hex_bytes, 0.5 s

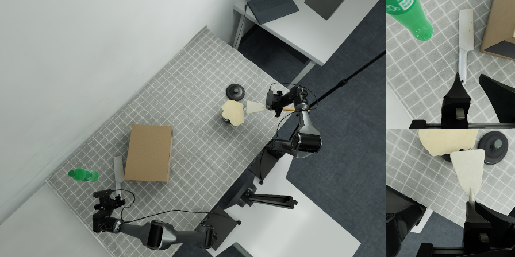R 432 1137 447, -23 97 7, 18 -3 98, 12. L -409 1191 -33, -8 91 41, 98 1 17, 45. Camera 1273, 0 96 28, 100 0 0

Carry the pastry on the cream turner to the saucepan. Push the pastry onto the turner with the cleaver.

968B4F8B87618A0B01FFF80080080080080080089B
